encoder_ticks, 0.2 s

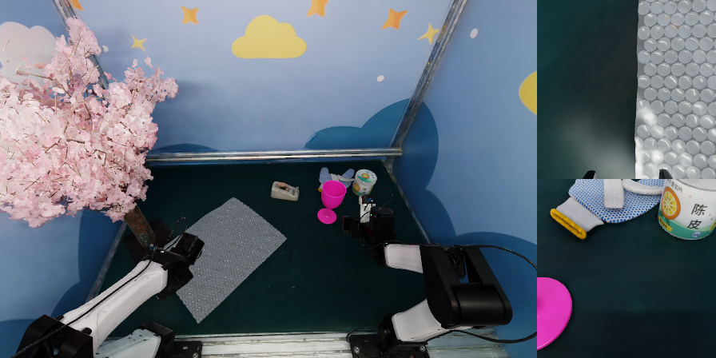R joints -2 86 27 27 0 -1, 385 -315 70, 85 -1 -53, 0 -100 1, 97. L joints -20 64 32 -53 -27 -62, 181 322 51, 24 41 -88, 69 -71 -14, 35. Camera -125 17 812, 70 -1 -72, -3 -100 -1
2030,3024,2353,2354,2043,2034,97,1821,2774,2417,1442,1736,1339,35

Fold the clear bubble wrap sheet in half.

2030,3024,2353,2354,2043,2034,97,1820,2777,2415,1449,1736,1339,35
